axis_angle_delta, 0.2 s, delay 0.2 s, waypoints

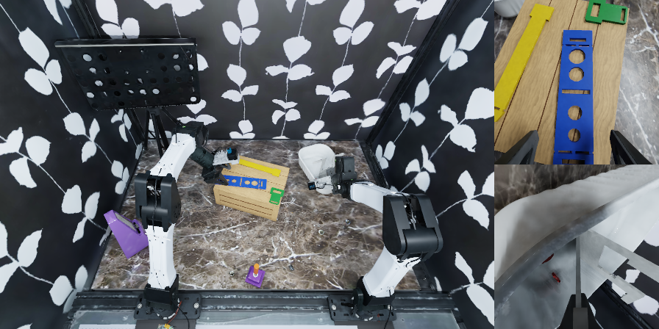R 461 -306 77, 70 -18 -70, 72 26 65, 4. L 406 138 159, -5 -63 -77, -100 7 1, 70. Camera -120 63 871, 63 0 -78, 1 -100 1

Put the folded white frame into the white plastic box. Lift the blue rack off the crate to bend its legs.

right position: -0.4 0.0 -0.4; rotation: -0.08 0.98 0.17 1.0; gripper: 1.6
left position: -0.2 -0.6 -1.5; rotation: 0.96 0.05 0.27 0.5; gripper: 7.0
